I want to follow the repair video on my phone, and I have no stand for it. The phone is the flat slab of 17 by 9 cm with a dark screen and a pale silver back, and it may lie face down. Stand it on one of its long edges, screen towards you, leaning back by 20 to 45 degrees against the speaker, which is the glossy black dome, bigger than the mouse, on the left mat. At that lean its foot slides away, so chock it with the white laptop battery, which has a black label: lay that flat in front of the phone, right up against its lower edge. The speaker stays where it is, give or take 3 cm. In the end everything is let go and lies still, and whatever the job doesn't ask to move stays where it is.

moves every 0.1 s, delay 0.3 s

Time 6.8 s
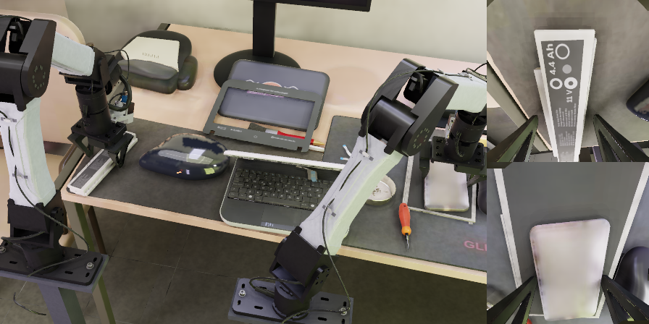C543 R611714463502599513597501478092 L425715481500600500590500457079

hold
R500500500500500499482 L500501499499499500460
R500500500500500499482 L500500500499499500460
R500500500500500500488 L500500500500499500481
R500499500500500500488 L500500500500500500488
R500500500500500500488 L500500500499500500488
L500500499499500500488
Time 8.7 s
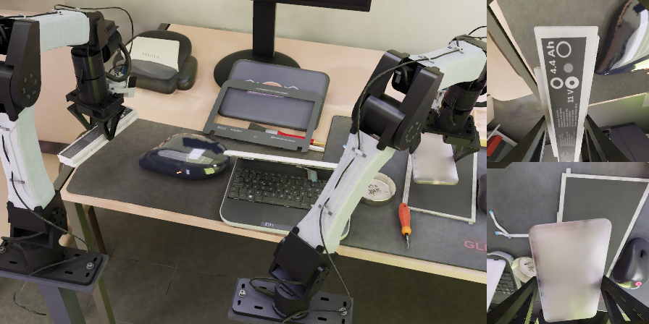C543 R599696465492599510598510485087 L427693477498600495584499445051

R459466515509493504490 L509482497505514498490
R452464516509491506490 L511483494505516498490
R461466514509493504490 L507485495504512498490
R461466515510493504490 L507487492504512498490
R458466513510493505490 L507489490503514499490
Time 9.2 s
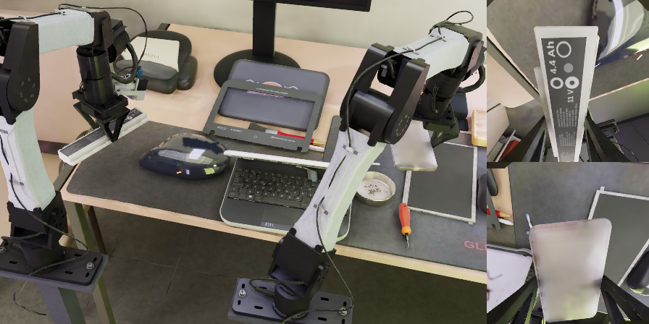C543 R586691471484598512598516494087 L431691475498600497572499431051

R451465515509492507490 L509490488502516499490
R460467512509493505490 L506490491502512498490
R460467513510494505490 L506490491502512498490
R458466513510493506490 L507490490502514498490
R451464515510492507490 L510490488503517498490
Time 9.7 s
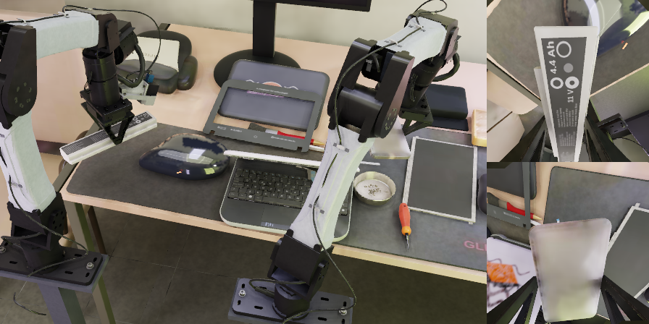C543 R572687476476596514597524505087 L434690472498600498560499420051

R459466512509494506490 L507490491503512498490
R459465512509494506490 L507490490502512498490
R458463512510494507490 L508491491502513498490
R451460515511493508490 L510492488502516498490
R460461514511495506490 L507491491502512498490
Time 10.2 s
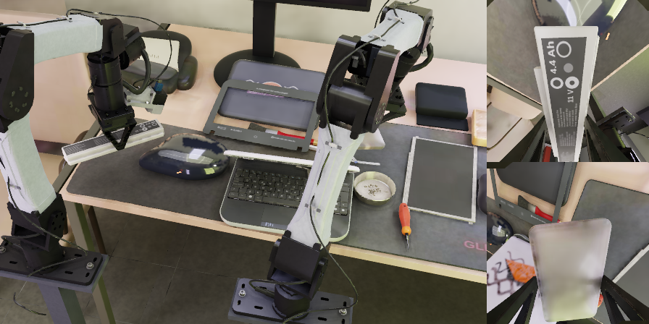C543 R560685480468594514594530514087 L437690469498600498545499411051

R460459513511495507490 L507490492503512498490
R458458513512495507490 L508491491503514498490
R451456515512494508490 L509491489502516498490
R460459512511495507490 L506491492502512498490
R459459510511495508490 L506491493502512498490
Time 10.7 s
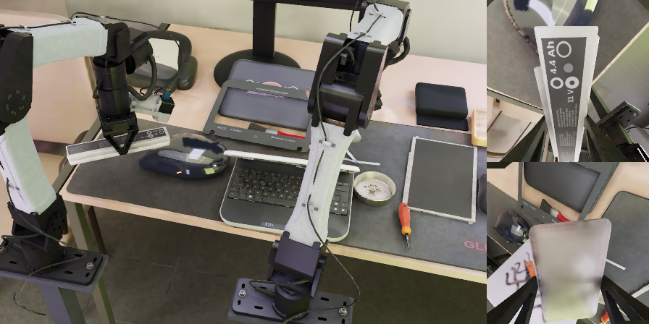C543 R547682483460591513590537523087 L440690465497600497529498404051

R457460508511494509490 L508492491502514498490
R450460508511493510490 L510492489502516498490
R458461507511494509490 L507491492503512498490
R457460505511494510490 L506491492503512497490
R455458504511494511490 L507491492503513497490
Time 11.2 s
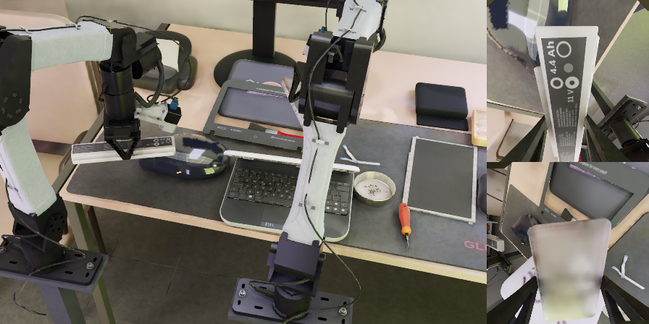C543 R532679487452587512584542533087 L444691461497600497511498401051

R448457503512492512490 L510492490502516497490
R457459502511494510490 L508492493502512497490
R456459498511493511490 L508493493502512497490
R455460496512493512490 L509493492503513497490
R447461494512491513490 L511493491503516497490
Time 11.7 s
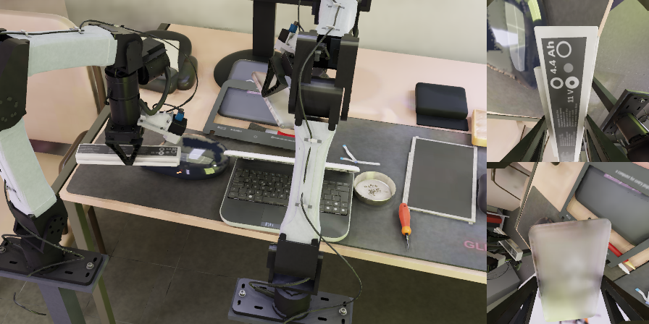C543 R517676488443582509576549543087 L447691458497600497493497400051

R442463489510489515490 L513500491503519497490
R445465487509490515490 L513506492502519497490
R457467489508492513490 L510507493502516498490
R468467490507494511490 L506510497501510498490
R476468492507496510490 L504512501501505498490
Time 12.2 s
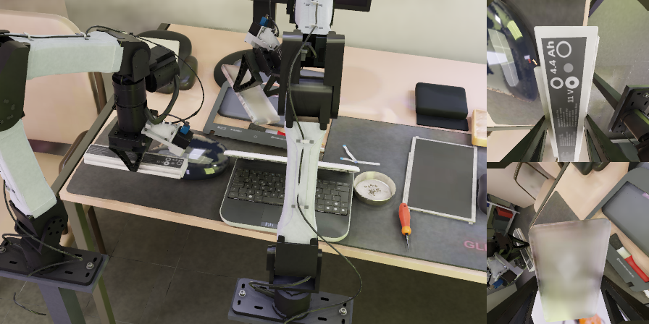C543 R502673487435575506566552554087 L451693454497600499473498404051

R479469492508497509490 L502513502
R480470492508497508490 L501512501
R481469492507497508490 L501509501
R484469493506497508490 L501504501
R486470493506498507490 L501503502
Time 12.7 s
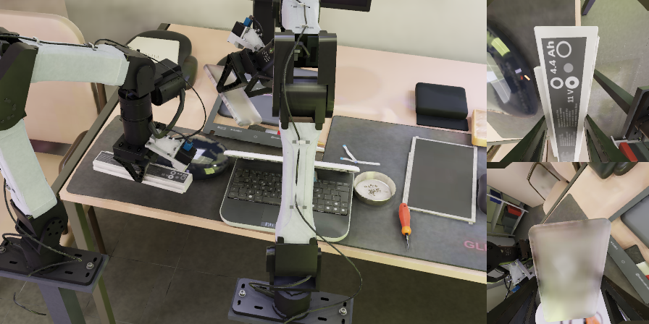C543 R496672486431572505561555558087 L452700454498600500465499406051

R487470494507498506490 L502504502
R488471494506498506490 L502505502
R488471494506498506490 L501505502
R488471494507498506490 L501504502
R488471495507498506490 L501501502
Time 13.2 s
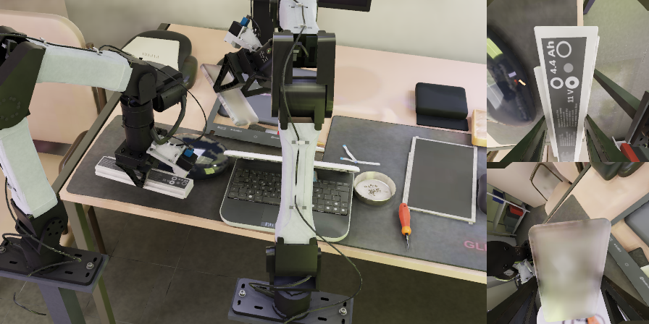C543 R494672486430571504559555558087 L453703454498600500464499407051

R488471494506498506490
R488471494506498506490 L501497502
R488471494507498506490 L501497502
R488471494507498506490 L501497501
R488471494506498506490 L501497501
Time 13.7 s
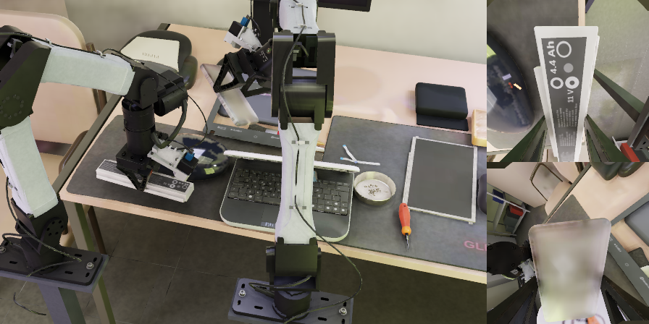C543 R495672486430571504560555558087 L453705454498600500464499407051

R488471494506498506490 L501497501
R488471494506498506490 L501497501
R488471494507498506490 L502497501
R488471495507498506490 L502497501
R488471494506498506490 L502497501
R488471494506498506490 L502497501
R488471494507498506490 L502497501
R500500500500500500490 L500500500500500500490
R500500500
hold
R496495499
R495491499502499503490
R494490499502499503490
R494490499502499503490
R495490499502500503490 L504507504500501499490
R495490499502500503490 L507513508
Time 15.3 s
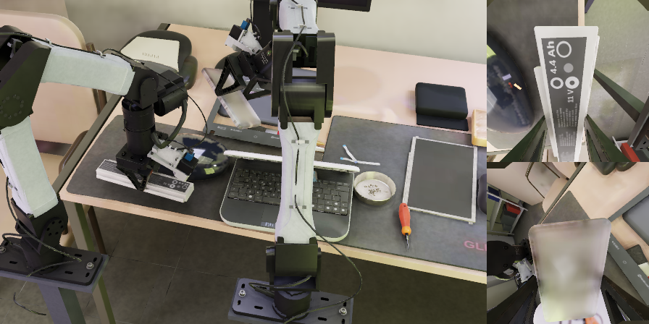C543 R495674486432573503561554558087 L453705454498600500464499407051

R495490499502500503490 L506518506499502500490
R495490499502500503490 L501519501
R495490499502500503490 L499517498
R495490499502500503490 L497517497
R495490499502500503490 L497516497
R496491499502500503490 L497516497
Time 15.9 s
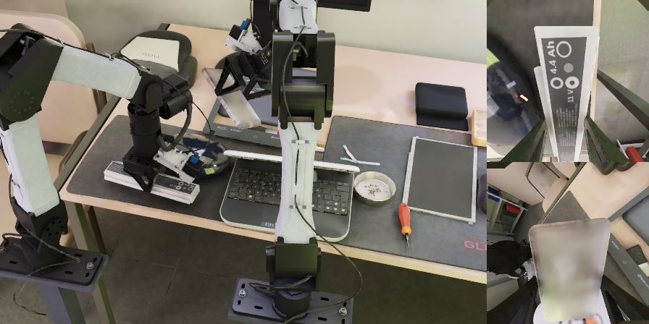C543 R495674486432573503561554558087 L455710457500600501462501407051

R496491498501500503490 L497511497
R497491498 L497507497
R497492498 L498505497499500500523
R498492499 L498504497499499500523
R498492498 L497504497498499501514
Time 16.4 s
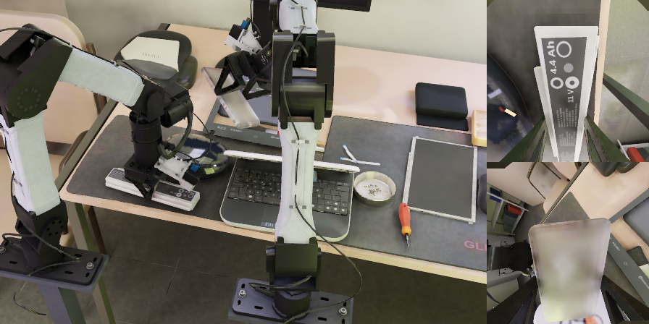C543 R495674486431572504560555558087 L455714457499600501462501408051

R498492498 L497504496
R498492499 L497504496
R498492498 L497504496
R498492499 L497504496
R498492499 L497504496
R498492499 L496499495
R498492499 L496495493
R498492499 L496489493
R498493499 L499484495
R499493500 L502474500
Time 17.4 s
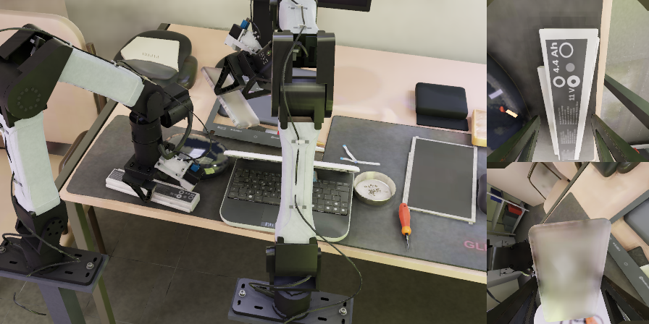C543 R495674486431572504560555558087 L455714457499600500462500408073

R499494499 L505466503502500497500
R499494500 L507457506505502496500
R499494500 L508451507508504496500
R499494499 L506452506509505496500
R499494500 L503453503514509497500
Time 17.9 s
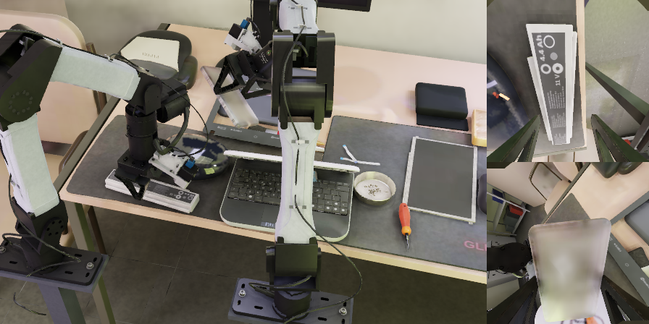C543 R495673486430571504560556558087 L453706454496600498462496408073

R499494499 L499454499517513499500
R490487497503497503490 L496452496520516500500
R480480495505494506490 L494450497522516500500
R481480496505494506490 L496463500517512500500
R473475492507491508490 L496467502516510501500
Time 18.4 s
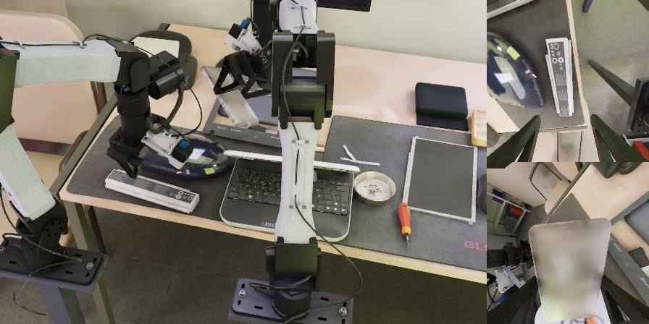C543 R494673486430571504559556558087 L452689452500599511452510413073

R469471489509490510490 L495468501515510502500
R463468486510488512490 L495464499516511501500
R461470480510488513490 L496461499517511500500
R461475475509488513490 L495462499517511500500
R462481471508488513490 L494463499517511500500
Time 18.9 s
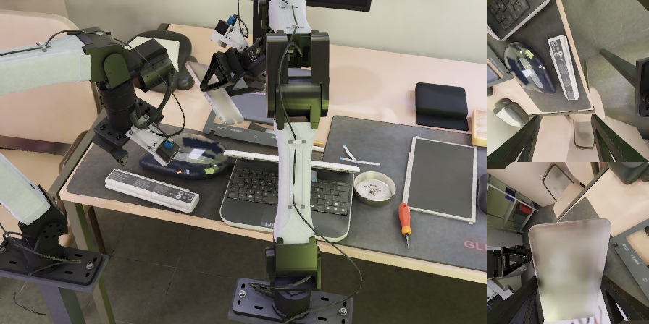C543 R484668483423564499547559565087 L450677449503596528439524424073

R473487478505491510490 L496471501514508500500
R475491476504492509490 L496471501513508501500
R474495473505493509490 L495469499514508501500
R469496465505491509490 L494464498515510500500
R476493470502493507490 L495469500513507499500
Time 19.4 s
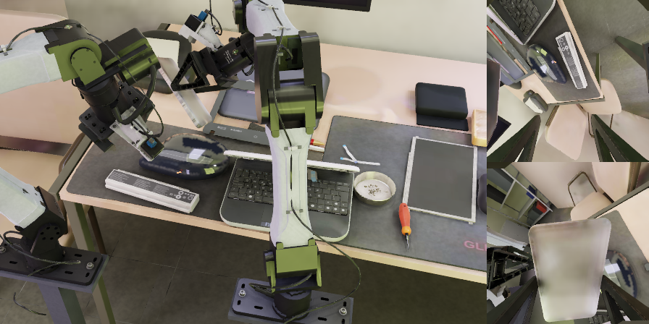C543 R471662475415553493530558575087 L449666447508590542430535438073

R477493471501494507490 L495466499515508500500
R476496471502494508490 L494462497517510501500
R478498472500495507490 L494464498516509500500
R481497474498495506490 L493461502519510498494
R485497479498496505490 L493460504521512499494
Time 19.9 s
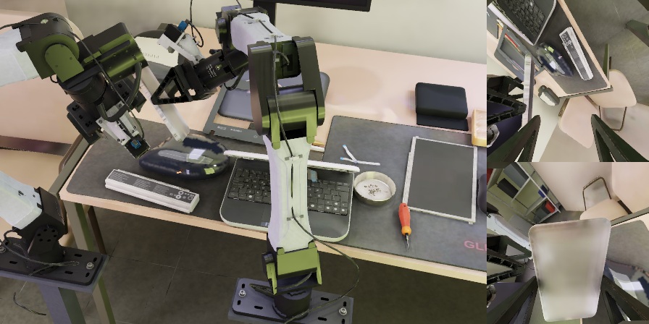C543 R460662464412546488517553583087 L447656444514584552422542454073

R490497485499498503490 L498479515517509500481
R494497490 L501498525512504501483
R498497495 L502514527507502503492
R499498496 L499515516503504506500
R499498496 L501513510501505505500
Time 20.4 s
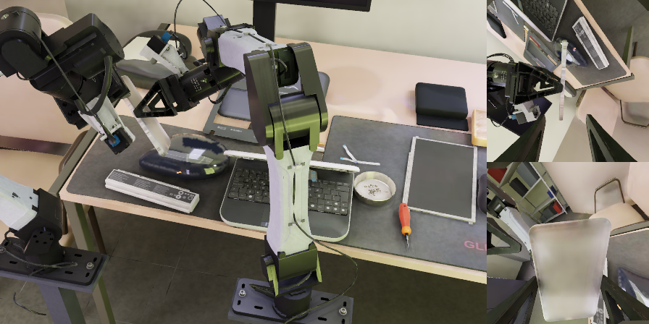C543 R454662457410541484510554584087 L448646446526571566421555472051

R499498496 L504511509501504502500
R499498497 L504512510501503502500
R499498497 L503511508500502502500
R499498497 L502508506
R499498497 L502507506
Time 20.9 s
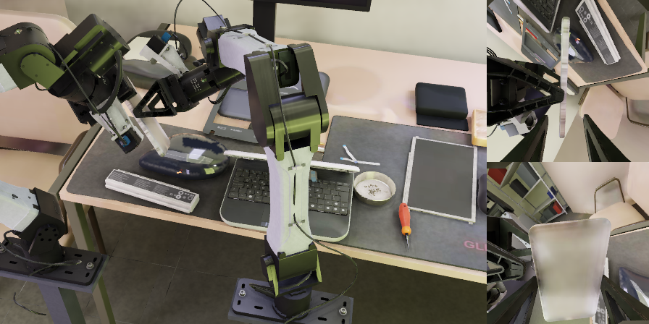C543 R454662457410541484510555583087 L448653453523570568419552474051

R499498497 L503507506
R499498497 L503507506
R499498497 L503507506
R499499498 L502507505
L502505503
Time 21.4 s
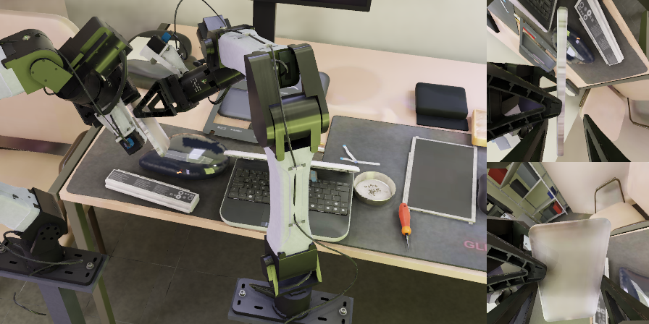C543 R454662457410541484510554583087 L449655456524570567418552475051

L502504501
L502503501
L502503501
L502503500
L502503500
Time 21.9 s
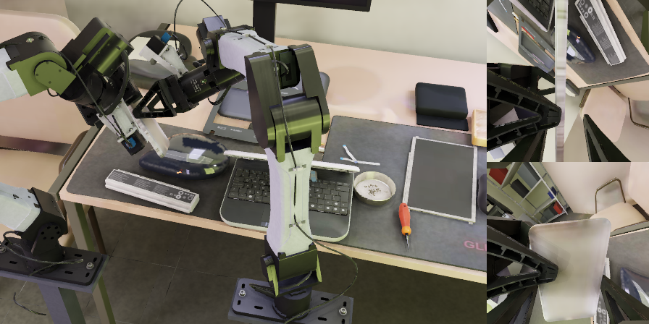C543 R454662456410540484510555583087 L449656457523570568418552475051

L502503500
L502503500
L502503500
L502503500
L502503500
L502502500
L501502500
R499498500 L501502500
L501502500
R499498500 L501502499
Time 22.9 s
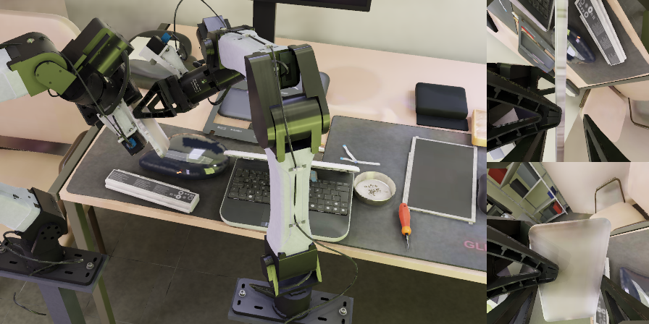C543 R454662457410541484510554583087 L449657457523570568418552475051

R499498500 L501502499
L501497498500501500484
L501492497500501500484
L500492497500501500484
R501499502 L500491498500501500491
R501499502 L501491498
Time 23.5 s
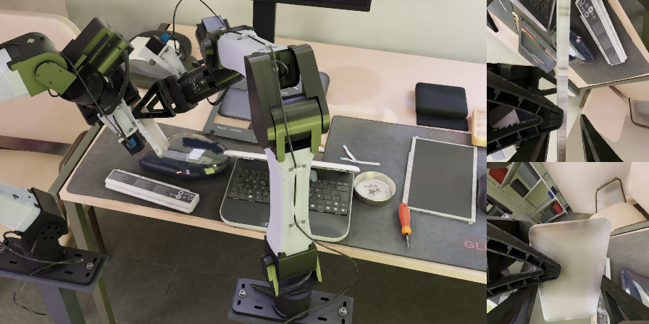C543 R454662456410540483509555583087 L450657457523570568418552475035

R502500503 L501490498
R502500503 L501490498
R502500503 L501490498
R502500502 L501491498501500499473
R502500502 L501491498501500499473
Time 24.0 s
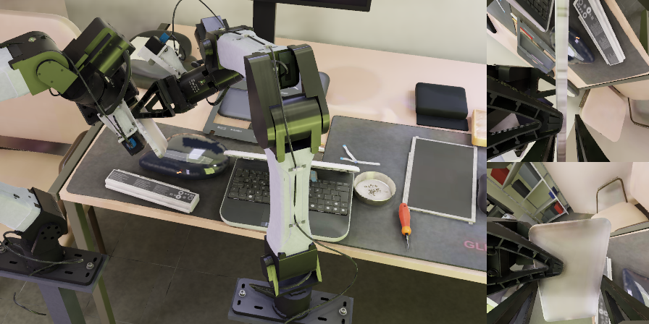C543 R453662456410540483509555583087 L449657457523571567417550475027

R502500503 L498494499501499499493
R502500503 L498494500501499498493
R502500503 L498494500501499498492
R502500503501501500514 L499494500
R503501504501501500506 L499494500
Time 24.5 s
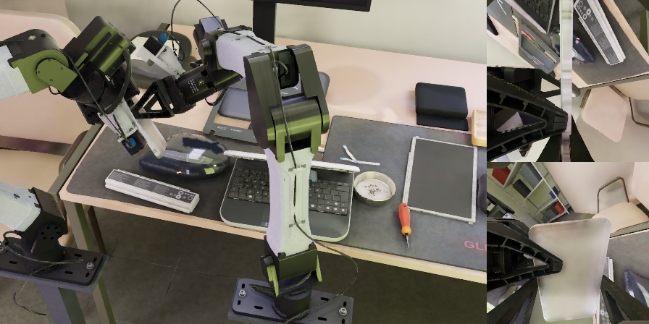C543 R453662455410540482508556583087 L450656457523571567417550476008

R503500504 L498494500
R503502503 L498494500
R502502503 L498494500
R502502503 L498494500
R514497505 L498494500
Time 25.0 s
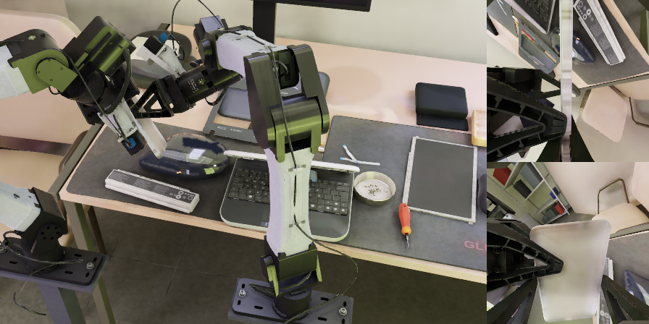C543 R453661455410539482507555583091 L450656457523571567417550476009

R525492507 L499494500
R536488511503502499500 L499494501
R539487515506501499500 L497495503502497500492
R535496515507501498500 L497495503502497499492
R535501514507505494500 L497498505498495499492
R538506510504509490500 L497502507494492498492
R533507506501509489500 L499501507493493498492
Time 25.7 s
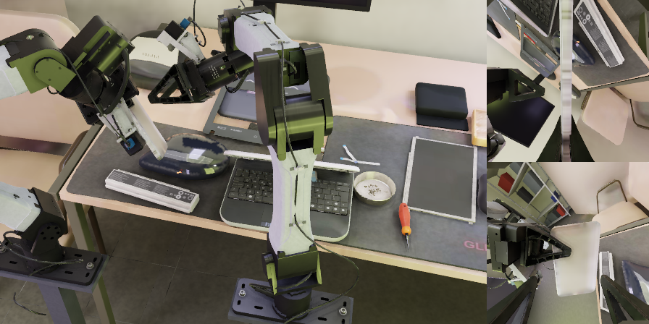C543 R465651456408537484510558581092 L450656456525572565417550476009

R534503501501512486500 L501504508489491496492
R535502498499515484500 L502506509485489495492
R536504497496518483500 L502510510482487494492
R534509497494518483500 L504512509480486493492
R528516498491515485500 L505514508479486493492
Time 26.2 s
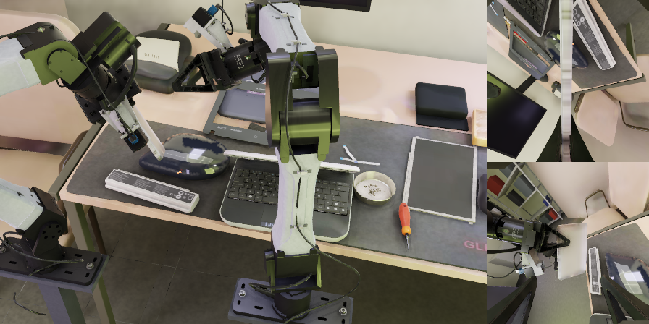C543 R476646458410543499524552582092 L449660458517580557419544462009

R524520501490513487500 L505511508479486492492
R518523503491509489500 L506511509479486492492
R514523502492506491500 L506512508479487492492
R511522502493504492500 L507513508479487492492
R511521502493503493500 L506513507479487493492
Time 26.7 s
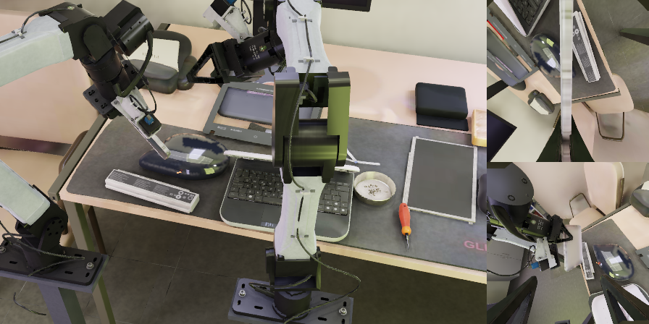C543 R484642456415551513541550576092 L448668463509594533429530436009

R510521502494503493500 L507513508479487493492
R510520503494503493500 L507513508479486493492
R510520502494503493500 L507513508479486493492
R510520502494503493500 L507513508478486493492
R509520502494503494500 L507516508478486494492
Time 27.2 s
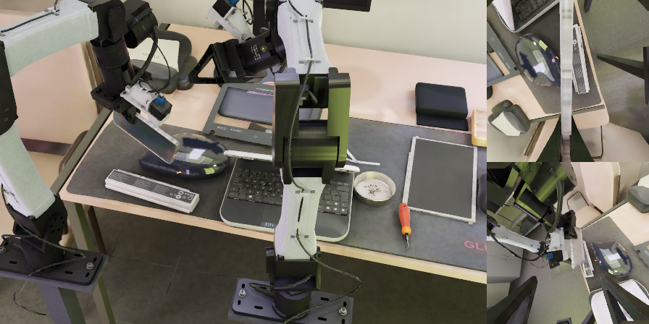C543 R484643456415552513542550576092 L448675466509599508442512419009

R509520502494503494500 L508519509478487495492
R509520502494503494500 L509526509479489496492
R509520502494502494500 L509531510481491498492
R509520502495502494500 L508523506486493498492
R509520502495502494500 L507520504489496499492
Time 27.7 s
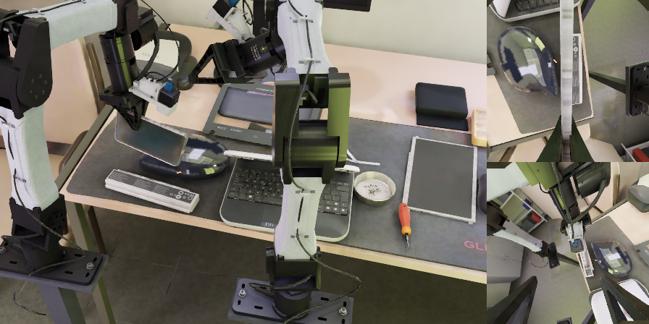C543 R484643456416552513543551575092 L449685471512597478458485410009

R509520502495502494500 L506517504492497499492
R509520502494502494500 L505518504493497499492
R509520502494502494500 L504513502494498499492
R509519502495502494500 L504511502496498499492
R509519503495502494500 L504510503497498498492
